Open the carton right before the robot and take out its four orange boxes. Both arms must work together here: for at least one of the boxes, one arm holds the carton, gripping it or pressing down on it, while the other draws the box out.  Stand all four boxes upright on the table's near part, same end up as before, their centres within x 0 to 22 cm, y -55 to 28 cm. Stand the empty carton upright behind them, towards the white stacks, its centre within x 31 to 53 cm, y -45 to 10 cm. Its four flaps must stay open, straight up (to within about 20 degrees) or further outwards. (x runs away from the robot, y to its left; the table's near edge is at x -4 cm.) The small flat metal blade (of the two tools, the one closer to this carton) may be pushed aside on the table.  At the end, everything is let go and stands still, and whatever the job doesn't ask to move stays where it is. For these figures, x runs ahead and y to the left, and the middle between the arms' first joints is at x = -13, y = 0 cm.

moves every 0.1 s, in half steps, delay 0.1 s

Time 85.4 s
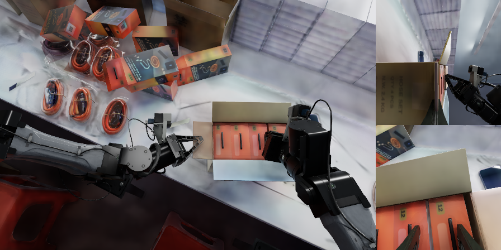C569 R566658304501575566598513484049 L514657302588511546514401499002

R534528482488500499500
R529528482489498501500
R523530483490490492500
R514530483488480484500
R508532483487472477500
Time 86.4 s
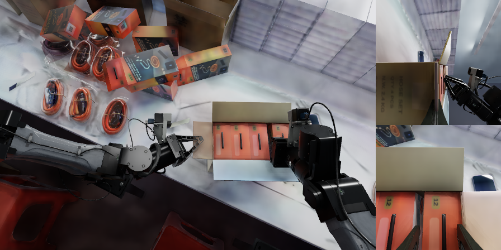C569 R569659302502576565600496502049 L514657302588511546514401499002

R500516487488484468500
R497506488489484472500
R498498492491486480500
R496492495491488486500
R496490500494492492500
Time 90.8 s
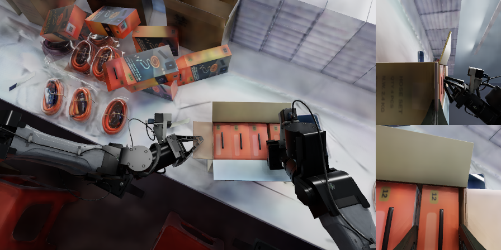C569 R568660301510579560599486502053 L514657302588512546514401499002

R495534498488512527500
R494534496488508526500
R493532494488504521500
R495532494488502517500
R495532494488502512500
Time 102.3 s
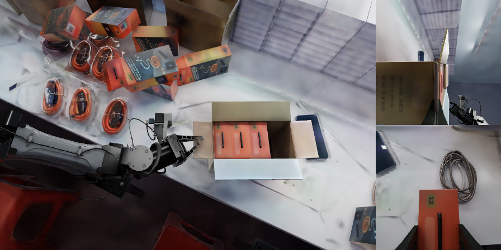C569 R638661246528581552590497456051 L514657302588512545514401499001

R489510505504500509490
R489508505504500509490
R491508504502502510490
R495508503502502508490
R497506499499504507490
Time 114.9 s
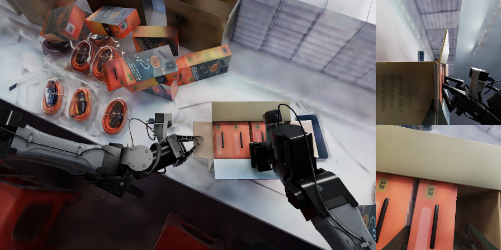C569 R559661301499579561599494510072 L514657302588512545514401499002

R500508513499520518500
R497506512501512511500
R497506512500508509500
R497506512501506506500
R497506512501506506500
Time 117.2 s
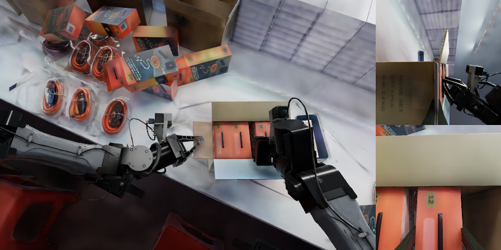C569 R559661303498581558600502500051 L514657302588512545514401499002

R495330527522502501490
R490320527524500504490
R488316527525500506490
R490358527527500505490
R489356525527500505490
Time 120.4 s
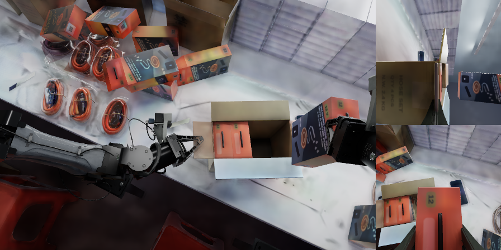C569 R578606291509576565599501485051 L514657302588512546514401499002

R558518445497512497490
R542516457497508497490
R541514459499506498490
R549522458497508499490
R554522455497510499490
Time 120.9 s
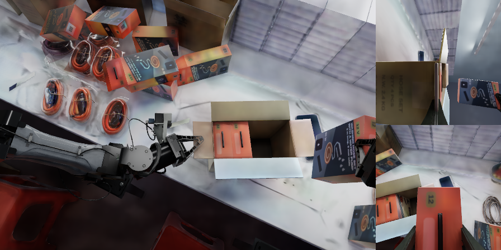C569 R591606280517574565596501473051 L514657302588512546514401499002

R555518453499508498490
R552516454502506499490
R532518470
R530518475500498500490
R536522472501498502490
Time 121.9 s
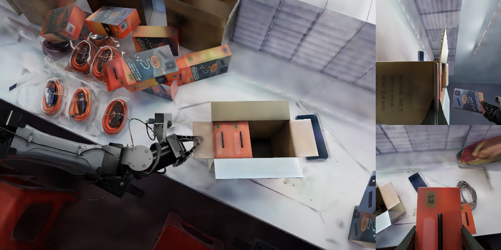C569 R614611259535571561587498452051 L514657302588512546514401499002

R511592495494488511490
R504570498496488511490
R503570501496486511490
R503576503497486508490
R505594497494488511490
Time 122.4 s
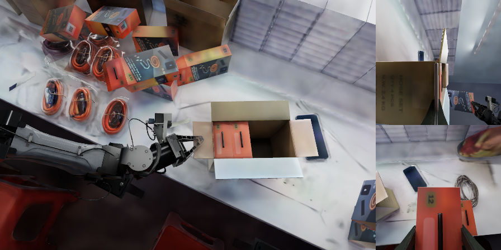C569 R618625256533575558588498452051 L514657302588512546514401499002

R500578500496490511490
R498578501496490511490
R496582502500490509490
R497596499499490512490
R492580502499490512490
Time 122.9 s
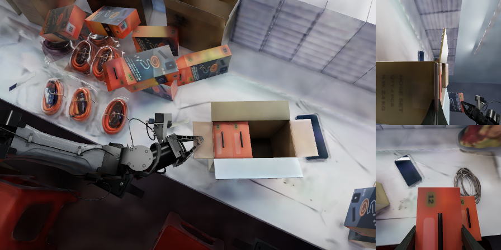C569 R621640254531578554588498453051 L514657302588512546514401499002

R490580507501490511490
R488578508503492507490
R485582507502492510490
R483576506501494513490
R484560508503494512490
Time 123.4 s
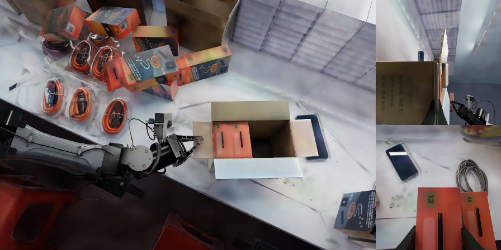C569 R622653254530579553589497454051 L514657302588512546514401499002

R484550508504494509490
R483546506504494509490
R483544506504494509490
R484542508504494509490
R484538508504494509490
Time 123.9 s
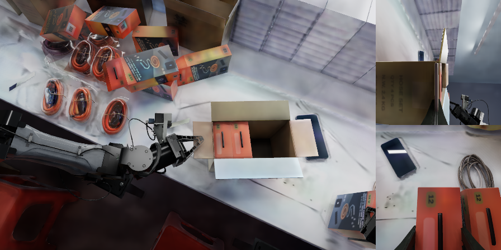C569 R622659253530579553589497454051 L514657302588512546514401499002

R482536508504494509490
R482538508503494512490
R482536508503494512490
R482530508503494512490
R482526508504494509490
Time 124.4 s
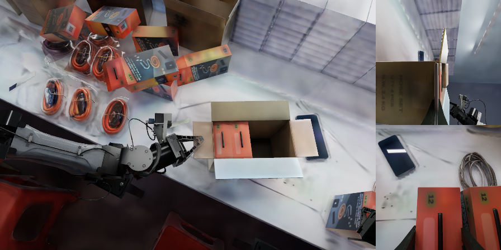C569 R622662253530579553589497454051 L514657302588512546514401499002

R484524508504494509490
R482524508504494509490
R482522508505494511490
R485516507504494509490
R490510507503494505490
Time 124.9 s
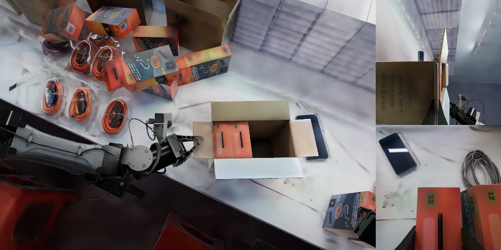C569 R621664254528579554589499455051 L514657302588512546514401499002

R491510504503496505490
R491510504503498505490
R493508503501498506490
R494508501501500506490
R494508501501500506490
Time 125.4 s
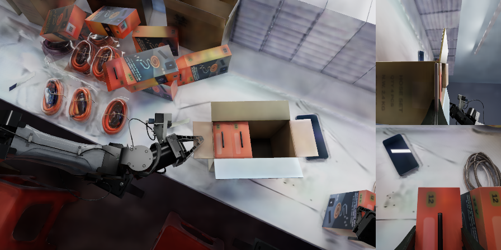C569 R620664255527578556590499457051 L514657302588512546514401499002

R496508500
R496508500
R496508500
R496506500
R497506499
R497504499
R497504499
R497504499
R497504499
R497504499
R497504499
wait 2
R500502500498502501514
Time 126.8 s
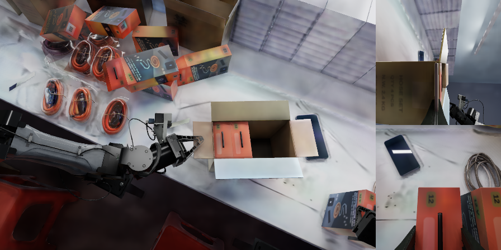C569 R620664255527578556590500457051 L514657302588512546514401499002

R500502500498500501510
R501502497498502501509
R514488496498500490500
R515486495496500486500
R514486496497500488500
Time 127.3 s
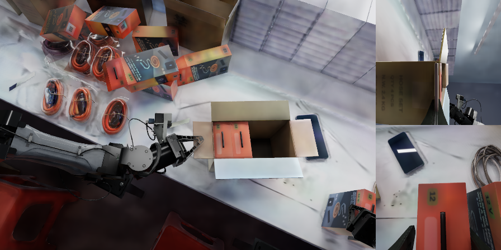C569 R618666255521579557590507456061 L514657302588512546514401499002

R514454496497500488500
R514420496497500488500
R506380504498498490500
R500366509498498492500
R476400524500496496500
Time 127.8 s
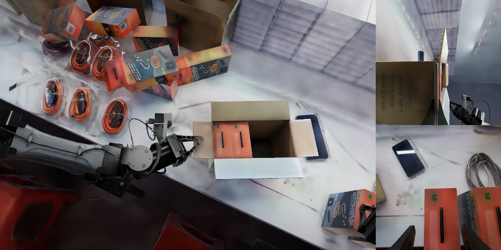C569 R618651255523580556590504457061 L514657302588512546514401499002

R455438536501496497500
R452474529
R450482525502506504500
R447486529502508504500
R443490533502508504500
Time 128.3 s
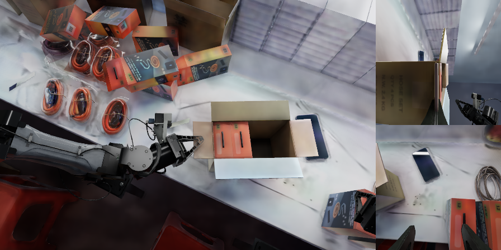C569 R606643263518579559594505465061 L514657302588512546514401499002

R445494534502510504500
R449498532500514504500
R452502533500516504500
R452502535500516504500
R451504538500516504500
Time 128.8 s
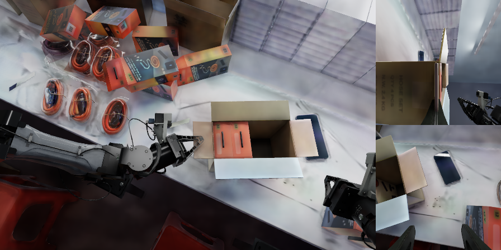C569 R589642272511578561596508472061 L514657302588512546514401499002

R473504528501518502500
R472502530501518502500
R462498537503514501500
R453496541504510500500
R450490545505510502500
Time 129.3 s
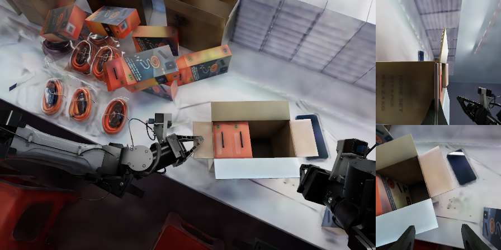C569 R577645279508580559595511472061 L514657302588512546514401499002

R449484548508510503500
R445480552510510502500
R461480540510510502500
R459480541510510502500
R451478547510506502500
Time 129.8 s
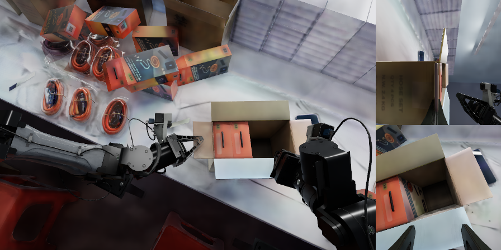C569 R565645287506580560595513473061 L514657302588512546514401499002

R437480553510504502500
R456484542509506500500
R456484542509506500500
R449480548510504502500
R435480554510502502500
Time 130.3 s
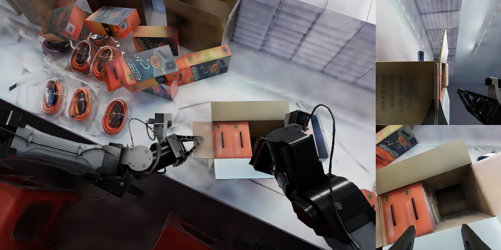C569 R552645295503579562595517475061 L514657302588512546514401499002

R451486542507502501500
R453498541510502502500
R449508543510502502500
R452514540507502501500
R472530526
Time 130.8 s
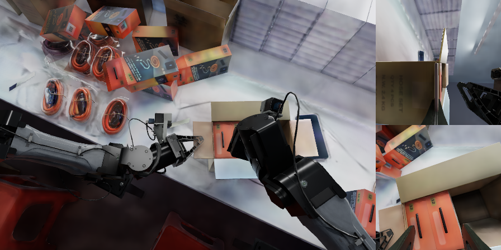C569 R540648303498578563595520478061 L514657302588512546514401499002

R489532518505504497500
R499542507505504496500
R505550497499504494500
R506542495499504494500
R507530497501504493500
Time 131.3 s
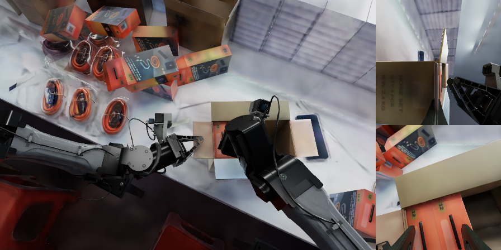C569 R538655305497576564595522478061 L514657302588512546514401499002

R505520497502504495500
R505516497502504495500
R505516497502504495500
R507522497502504495500
R506526495500502496500
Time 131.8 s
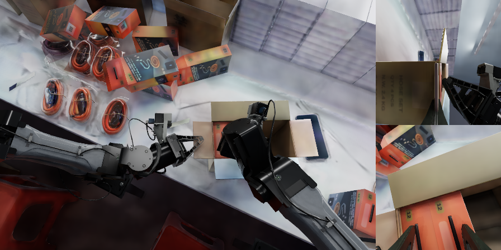C569 R538657306498575566595522477061 L514657302588512546514401499002

R507530490497502495500
R507530490495502494500
R507530490494502492500
R507530490494502492500
R507530490494502492500
R507530490495502494500
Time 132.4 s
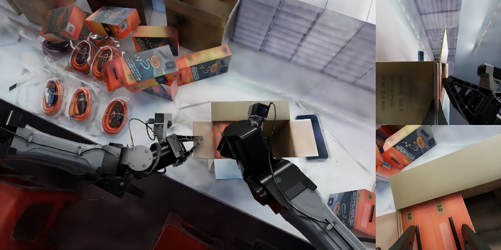C569 R538657306498574567595523478061 L514657302588512546514401499002

R507530490493502494500
R507530490493502494500
R507528490491500495500
R505528491491500495500
R505528491492500497500
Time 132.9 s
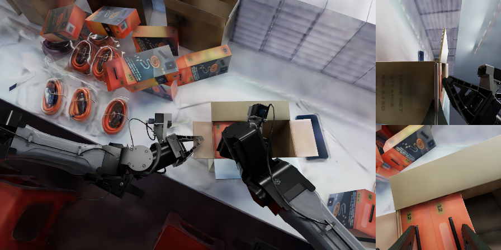C569 R538657306499573568595522478061 L514657302588512546514401499002

R505528491492500497500
R505528491491500495500
R505528491489500496500
R505528491491500495500
R504526494492500497500
R504526494492500497500
R503526492492500497500
R521528493491500495486
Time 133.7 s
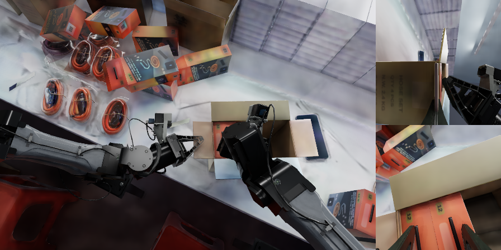C569 R538657306499573569595523478061 L514657302588512546514401499002

R536530492489498496486
R542530491490496498493
R545528492490494498500
R532530492489494496500
R514530491488488492500
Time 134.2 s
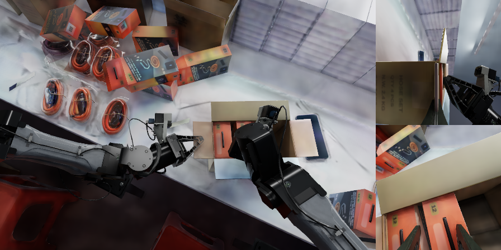C569 R546657305502572569595521476047 L514657302588512546514401499002

R499530489489482490500
R497530488490472483500
R496532486490464474500
R493534485489458467500
R491534484490454463500
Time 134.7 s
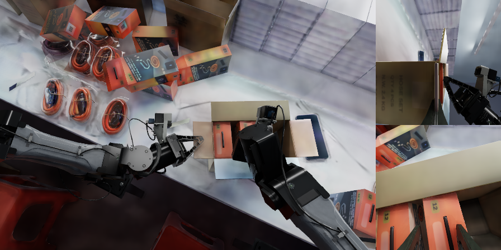C569 R546658305501572569599510488047 L514657302588512546514401499002

R491532484489452461500
R491530484491452460500
R490520483491452460500
R490512483491450460500
R490502483492454464500
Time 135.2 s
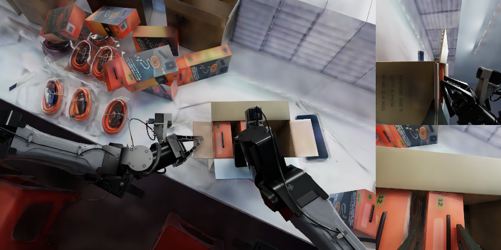C569 R546659304502573568598486512047 L514657302588512546514401499002

R490492487495458469500
R489490490495470480500
R488490492498478490500
R489490494498484492500
R490492493499486494500
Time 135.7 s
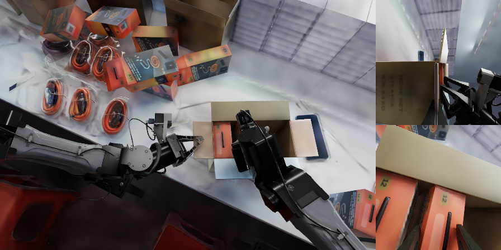C569 R546660303502575566594476525047 L514657302588512546514401499002

R491492495497488495500
R490492493498488496500
R491492495498490496500
R492494497500494500500
R493494499
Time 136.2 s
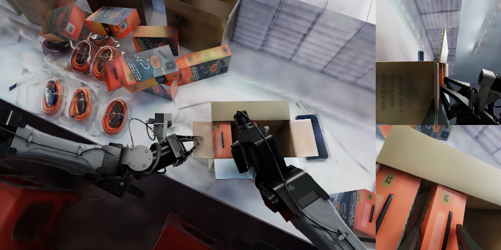C569 R545659302501575566592473529047 L514657302588512546514401499002

R495496498
R496496500
R496496500
R497496499
R498496501
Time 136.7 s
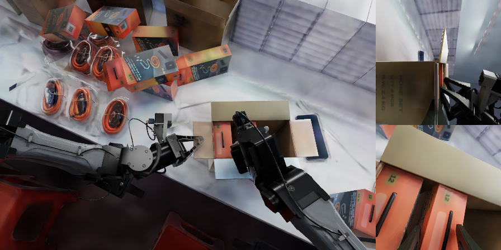C569 R545659302500576566591473530047 L514657302588512546514401499002

R498496501
hold
R501496502
R501496502
R501496502
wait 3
R503496501502506504525
R505496497502510508525
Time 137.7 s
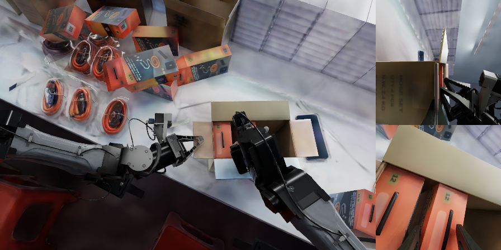C569 R544658302500575566592474530059 L514657302588512546514401499002

R510504498498510510512
R513512499494512507500
R512518503493514510500
R511522506492518512500
R509522505494514511500
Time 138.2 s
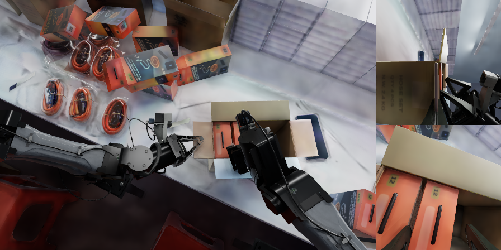C569 R545659301499576565595480524071 L514657302588512546514401499002

R509524509493520519500
R509528514492528526500
R509528516490534531500
R510526517491536533500
R508520516496528524500
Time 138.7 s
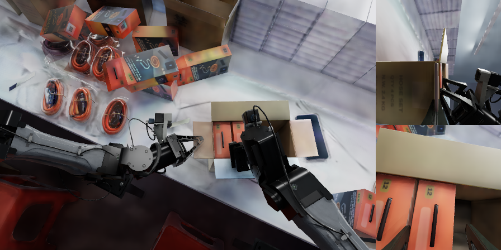C569 R545661301497579562599495511071 L514657302588512546514401499002

R507514515498518514500
R504512514499512507500
R504512514498508505500
R505512515499506503500
R505512515499506503500
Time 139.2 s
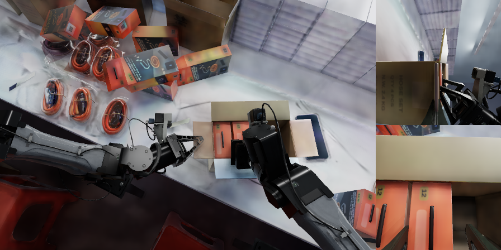C569 R546661302496579561600501505071 L514657302588512546514401499002

R503510512
R503508505
R502504504
R501504502
hold
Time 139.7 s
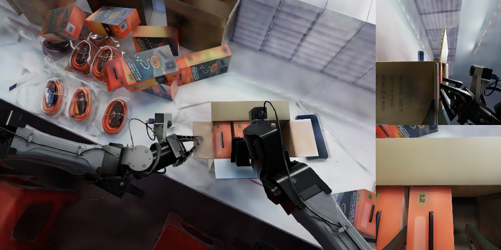C569 R546662303497579561600502503071 L514657302588512546514401499002

R500502500500500500460
R503502501500500500460
R508498498500502496460
R508498498500502496460
R508498498500502496460
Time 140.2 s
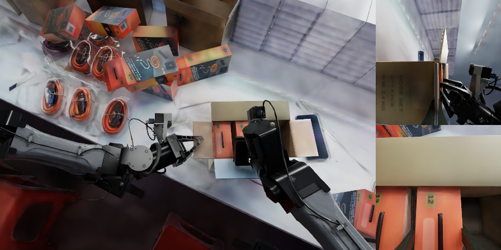C569 R545663303495579560600504504051 L514657302588512546514401499002

R508498498
R508498498
R502470508505502497490
R495440518513502500490
R493398523516502501490
R489358525519502502490
R486324526523500507490
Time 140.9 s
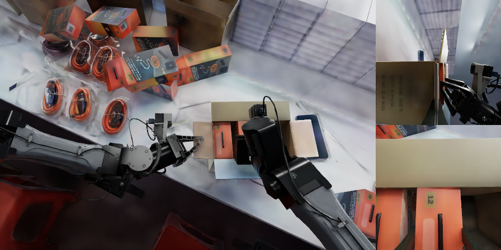C569 R547657303500582557600499501051 L514657301588512545514401499002

R481356526525498511490
R481354526525498511490
R485344525524500509490
R485360525525500511490
R487350524527500512490
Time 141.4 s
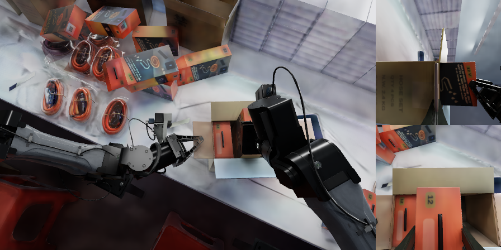C569 R546638304500582557600499502051 L514657302588512546514401499002

R490346518524500509490
R493332514522502510490
R511350499521500508490
R524376491520500504490
R521416493517500503490
